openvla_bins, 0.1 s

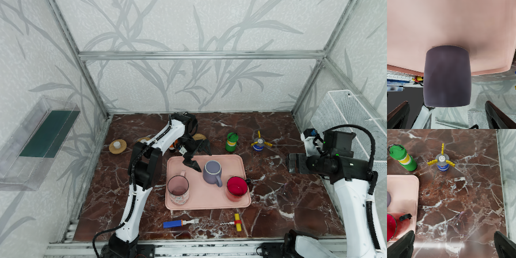R 397 121 740, 0 8 100, 100 -2 1, 95. L 49 148 907, 59 74 32, 52 -65 55, 95. Camera 889, 0 -64 -77

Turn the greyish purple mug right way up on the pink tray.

128 128 128 128 128 128 255 128 128 128 129 128 129 254
